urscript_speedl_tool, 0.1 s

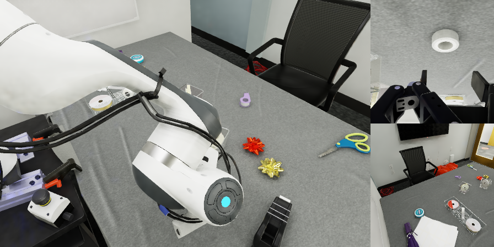R -70 553 382, -31 71 64, -90 0 -43, 62. Camera 632, -4 68 73, 100 5 0

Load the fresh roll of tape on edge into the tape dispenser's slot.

speedl(in_tool([0.064, -0.018, 0.058, 0.04, 0.06, -0.12]), a=5)
rq_move(73)
